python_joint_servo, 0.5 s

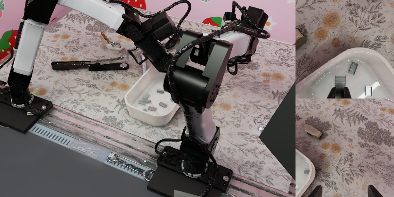R joints -6 69 47 -28 -27 -28, 326 -266 174, 63 38 -68, 52 -86 -1, 58. L joints -58 116 84 -24 -8 -16, 295 -104 85, 41 -37 -83, -63 -77 4, 11. Camera -535 -444 795, 65 34 -69, 45 -89 -2
right.servo_j([-0.106, 1.210, 0.827, -0.485, -0.463, -0.480])
right.gripper.move(0.058)
left.servo_j([-1.008, 2.032, 1.462, -0.426, -0.145, -0.276])
left.gripper.move(0.011)

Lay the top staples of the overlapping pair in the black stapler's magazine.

right.servo_j([0.011, 1.436, 1.034, -0.561, -0.573, -0.646])
left.servo_j([-0.900, 1.749, 1.265, -0.554, -0.079, -0.100])
left.gripper.move(0.009)
